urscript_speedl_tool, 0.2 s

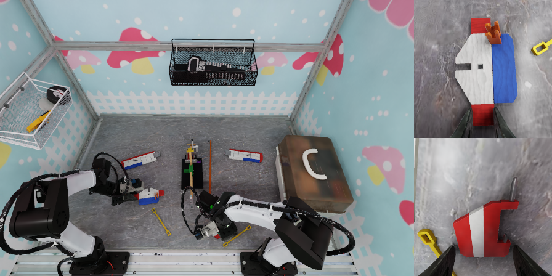R 73 869 240, 6 100 3, -43 0 90, 68. L -308 869 370, 57 82 10, 17 1 -99, 25. Camera 883, 1 78 63, 100 -1 0

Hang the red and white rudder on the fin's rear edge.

speedl(in_tool([0.005, 0.001, -0.002, -0.01, 0.02, 0.00]), a=5) # right
rq_move(80) # right
speedl(in_tool([0.000, 0.000, 0.000, 0.00, 0.00, 0.00]), a=5) # left
rq_move(221) # left
